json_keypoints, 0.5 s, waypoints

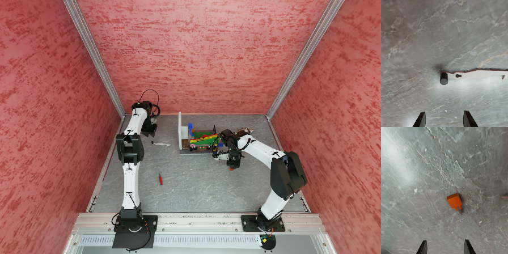R 274 -196 86, -2 -16 -99, 96 -29 3, 37. L 473 303 90, 1 0 -100, -18 -98 0, 37. Camera -126 56 892, 64 -1 -77, 0 -100 1
{"right": {"points": [276.2, -176.5, 204.3, 246.7, -187.3, 85.0, 301.6, -204.0, 86.7]}, "left": {"points": [472.1, 303.2, 210.1, 468.2, 275.5, 90.1, 478.5, 331.1, 90.2]}}

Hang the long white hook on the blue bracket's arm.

{"right": {"points": [273.3, -179.3, 203.2, 239.9, -190.4, 84.9, 295.3, -207.2, 85.0]}, "left": {"points": [472.1, 303.2, 210.2, 468.3, 275.7, 90.1, 478.5, 330.9, 90.3]}}
